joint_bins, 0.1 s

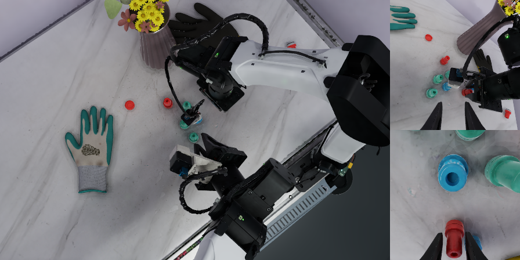R joints 22 104 65 -51 2 -74, 288 -187 34, 0 -3 -100, 100 9 0, 30. L joints -79 105 74 -33 -54 -97, 205 -68 159, 85 -11 -52, 22 -82 53, 30. Camera 151 -5 773, 14 -11 -98, -61 -79 0

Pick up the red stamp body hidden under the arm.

128 126 130 125 128 128 85 128 128 128 128 128 128 77
